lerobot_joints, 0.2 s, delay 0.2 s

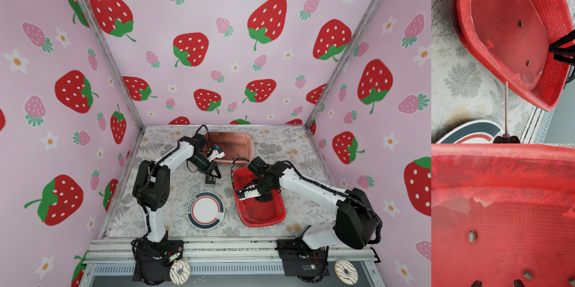R joints 38 83 59 -59 -7 -64, 197 -124 90, 1 16 -99, 98 22 5, 22. L joints -23 110 86 -65 49 17, 283 47 133, -29 -71 -64, -51 -45 73, 4. Camera -124 63 878, 63 0 -77, -1 -100 0
{"right_j1.pos": 38.5, "right_j2.pos": 83.0, "right_j3.pos": 58.9, "right_j4.pos": -59.3, "right_j5.pos": -6.6, "right_j6.pos": -63.9, "right_grip.pos": 24, "left_j1.pos": -23.1, "left_j2.pos": 110.0, "left_j3.pos": 86.0, "left_j4.pos": -65.2, "left_j5.pos": 49.3, "left_j6.pos": 16.8, "left_grip.pos": 5}

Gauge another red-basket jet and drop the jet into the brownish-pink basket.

{"right_j1.pos": 40.5, "right_j2.pos": 81.5, "right_j3.pos": 53.4, "right_j4.pos": -58.3, "right_j5.pos": -6.7, "right_j6.pos": -58.5, "right_grip.pos": 24, "left_j1.pos": -23.1, "left_j2.pos": 110.0, "left_j3.pos": 86.0, "left_j4.pos": -65.2, "left_j5.pos": 49.3, "left_j6.pos": 16.8, "left_grip.pos": 0}
